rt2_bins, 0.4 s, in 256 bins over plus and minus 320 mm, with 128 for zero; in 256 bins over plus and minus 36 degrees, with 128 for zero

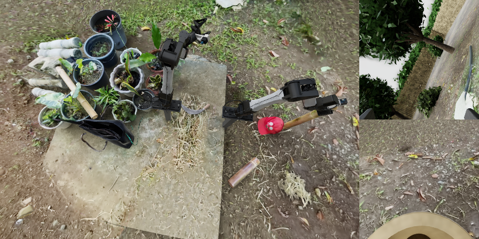R 84 -813 575, 13 -88 -46, -99 -15 0, 53. L 463 47 746, 62 -74 25, -11 -40 -91, 90. Camera -410 110 1578, 28 3 -96, 13 -99 1

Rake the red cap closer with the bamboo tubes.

0 130 130 128 128 128 129 222 128 128 128 128 128 128 14
